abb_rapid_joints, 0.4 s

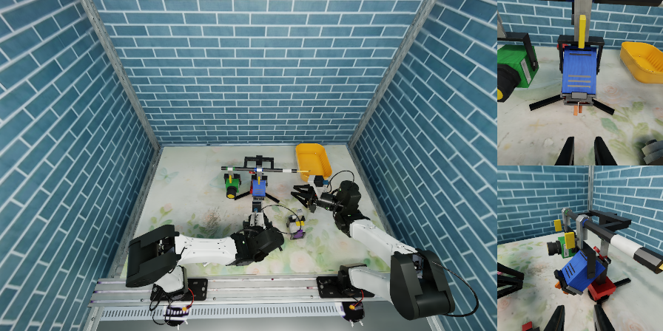R joints 7 67 27 30 -57 -9, 292 -131 210, 44 89 -11, 90 -45 0, 27. L joints -74 88 45 2 -61 -44, 234 8 152, 94 -12 -32, -9 -99 11, 20. Camera -127 61 877, 64 -2 -77, -2 -100 1
T_ROB_R: MoveAbsJ [6.6,67.3,27.0,30.3,-56.5,-9.1], vmax, fine, tool0;
T_ROB_R: g_MoveTo 26.8;
T_ROB_L: MoveAbsJ [-74.4,88.2,45.1,2.2,-61.1,-43.5], vmax, fine, tool0;
T_ROB_L: g_MoveTo 19.9;

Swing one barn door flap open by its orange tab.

T_ROB_R: g_MoveTo 26.7;
T_ROB_L: MoveAbsJ [-69.8,90.6,46.1,-1.1,-54.3,-42.9], vmax, fine, tool0;
T_ROB_L: g_MoveTo 18.8;
